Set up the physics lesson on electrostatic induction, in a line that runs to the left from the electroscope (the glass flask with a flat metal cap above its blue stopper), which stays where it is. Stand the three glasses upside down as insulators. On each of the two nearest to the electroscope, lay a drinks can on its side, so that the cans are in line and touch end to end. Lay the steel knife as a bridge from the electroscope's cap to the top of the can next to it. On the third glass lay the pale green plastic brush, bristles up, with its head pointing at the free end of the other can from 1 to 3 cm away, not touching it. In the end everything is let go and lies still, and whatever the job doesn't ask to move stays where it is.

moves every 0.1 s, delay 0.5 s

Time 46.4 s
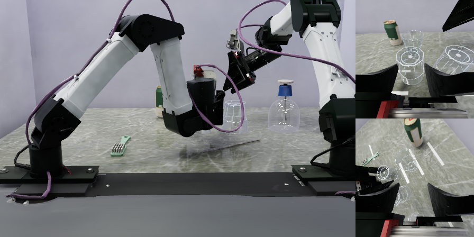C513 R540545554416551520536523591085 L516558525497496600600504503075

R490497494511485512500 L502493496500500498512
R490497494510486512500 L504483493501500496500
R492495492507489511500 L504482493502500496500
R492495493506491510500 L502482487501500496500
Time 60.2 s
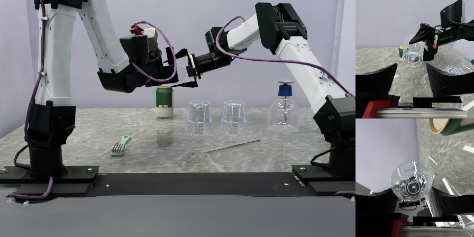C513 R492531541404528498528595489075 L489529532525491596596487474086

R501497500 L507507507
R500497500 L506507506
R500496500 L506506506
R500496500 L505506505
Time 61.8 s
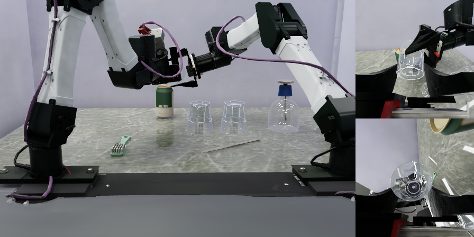C513 R492531541404528498528595489075 L492530539527493596595488472071

R500499500500500500512
R500499500499500500511
L500497499
R500502500 L500497499
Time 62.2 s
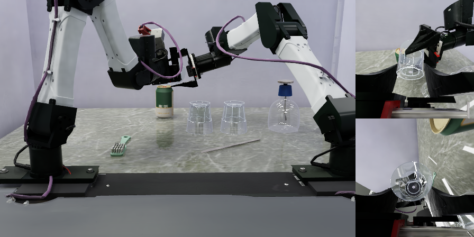C513 R492531541404529498529595489075 L492530540527492596595488472071

L500497499
R500502500 L500497499
R500502500 L500498499
R500503500 L500498499
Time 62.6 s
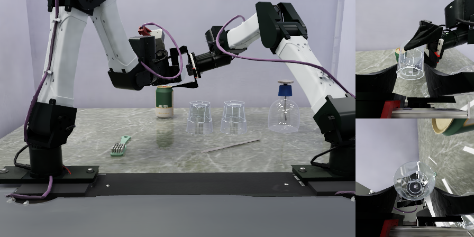C513 R492530541404528498528595490086 L493530540527492596595488472071

R505501500 L500498499
R510500500 L500498499
R523496500
R535492500
R546486501503502499500 L500494499499500500490
R552482502506503498500 L499491499
R543486499507503498500 L499489499498500500490
R538487497510505495500 L499492499493500501490
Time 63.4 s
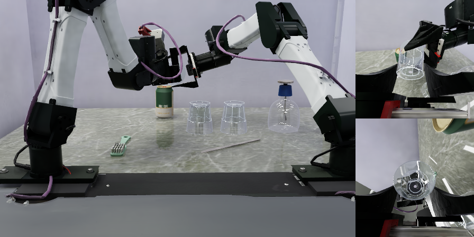C513 R492530540404528497528595488086 L493530540527492596595488472071

R535491495512507491500 L499498499487500502490
R528500497509506491500 L499500500488500502490
R531503503511509489500 L499506501484500503490
R534508507511511487500 L497513500480500504490
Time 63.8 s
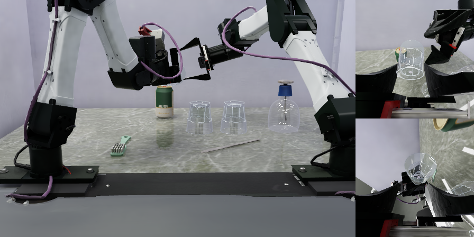C513 R505521542404528502528596493086 L492530539528494596595488472071

R531519507507512487500 L496519499475500505490
R528523508505511487500 L495519497473500506490
R519524508503508490500 L494520494472500506490
R512525508501505492500 L493521492471500506490
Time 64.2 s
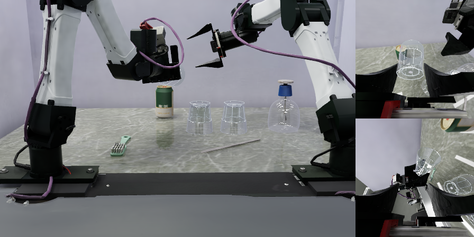C513 R513512540405530509530595504086 L492530539528504596596489473071

R509525507499504494500 L491522489471499507490
R508524506498503495500 L490521487470499507490
R508523506498504495500 L490520485470499508490
R508523506498503495500 L489522483469499508490
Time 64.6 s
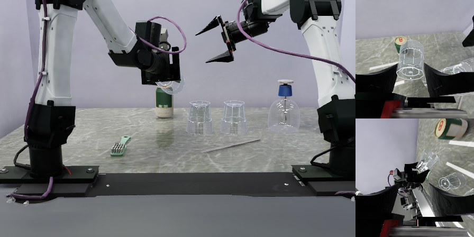C513 R519511540408535519537592508086 L492535539527527592596490475071

R507521505498503496500 L487525481467498509490
R505514505499502497500 L484527477466498510490
R502510504 L482524474465498511490
R500506502 L481519472465498511490
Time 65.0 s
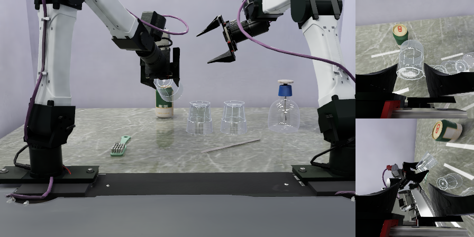C513 R520511540409537520539592509086 L491537538526546585597490476071

R499504501 L481516470466498511490
R499504501 L480515468465497511490
R499504501 L479517466465497511490
R499504501 L478518465464497511490
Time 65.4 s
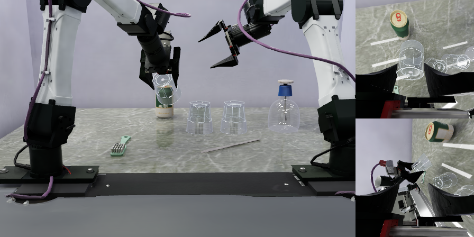C513 R522516541411540522542590507086 L489538536522566571597491478071

R499503501 L479522465466498510490
R499502500 L480523466469498510490
L483523468473498509490
R499498499 L486518473478498508490
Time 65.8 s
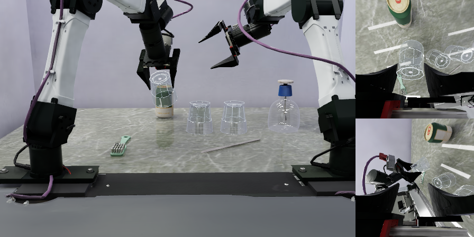C513 R522516541411541522543590507086 L487538532516585550598494480071

R499497499 L488515477482498506490
R499497499 L488513480485498505490
R499497499 L489513482486498505490
R499497499 L489513484487498505490
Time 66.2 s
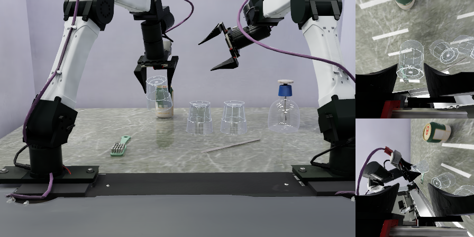C513 R522517542411541522543590506086 L484543528509595529598496482071

R499497499 L491511487489498504490
R499497499 L491509487490498504490
R499498499 L492505488491499503490
R499498499 L492504489492499503490
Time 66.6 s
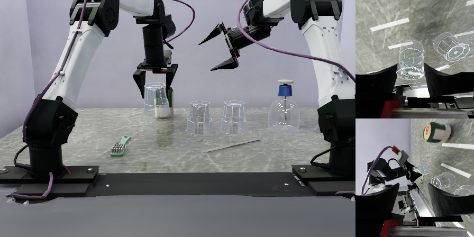C513 R522517542411541522543590506086 L482546525506598519598497482071

R499498500 L492505490493499503490
R499498500 L492505489493498503490
R499498500 L493505490493499503490
R499498500 L495504492495499502490
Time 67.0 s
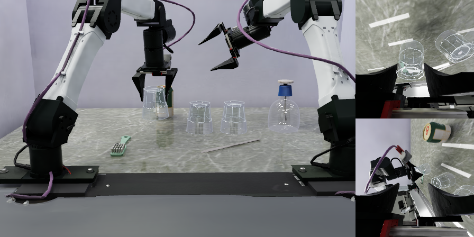C513 R522517542411541522543590506086 L482547524505599516598498483071

R499498500 L497501495497499501490
R500498500 L499499497
R500498500 L500499498
hold
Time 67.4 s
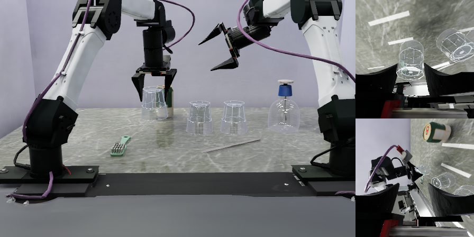C513 R522517542411541522543590506086 L481548523504599513599498483071

hold
hold
hold
hold
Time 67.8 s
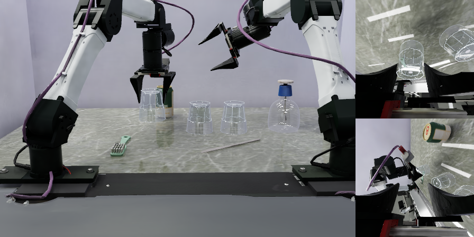C513 R522517542411541522543590506086 L480549521502600509599499484071

L501499501
L501500502502500499490
L502509502
L502518501501500500490
